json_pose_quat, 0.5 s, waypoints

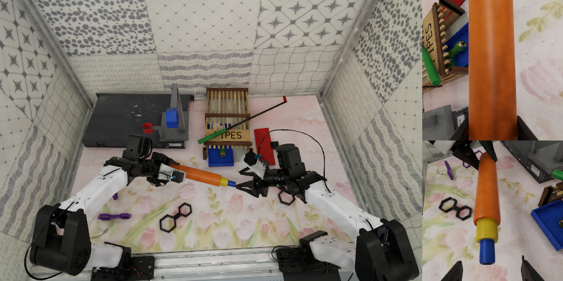R 232 -99 147, 23 84 -48, 93 -34 -15, 58. L 298 129 120, 30 -63 -72, -78 28 -56, 42. Camera -138 5 928, 57 -1 -82, -5 -100 -2
{"right": {"position": [0.232, -0.099, 0.147], "rotation": [0.342, -0.728, -0.460, -0.375], "gripper": 0.058}, "left": {"position": [0.298, 0.129, 0.120], "rotation": [0.035, 0.470, -0.799, 0.374], "gripper": 0.042}}

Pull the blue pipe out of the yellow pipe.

{"right": {"position": [0.225, -0.099, 0.144], "rotation": [0.357, -0.727, -0.463, -0.361], "gripper": 0.057}, "left": {"position": [0.297, 0.130, 0.119], "rotation": [0.033, 0.472, -0.798, 0.373], "gripper": 0.000}}
